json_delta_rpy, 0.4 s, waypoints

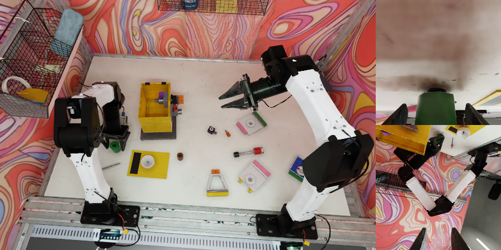R 307 -58 289, -18 91 -38, -93 -29 -25, 26. L 247 337 26, -50 4 -86, -8 -100 0, 64. Camera -87 24 853, 48 3 -88, 6 -100 0

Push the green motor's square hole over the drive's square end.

{"right": {"position": {"x": -0.1, "y": 0.0, "z": -0.2}, "rotation": {"roll": 0.0, "pitch": -0.1, "yaw": 0.0}}, "left": {"position": {"x": 0.3, "y": 0.0, "z": -0.2}, "rotation": {"roll": 0.0, "pitch": -0.1, "yaw": 0.0}, "grip": 0.00}}
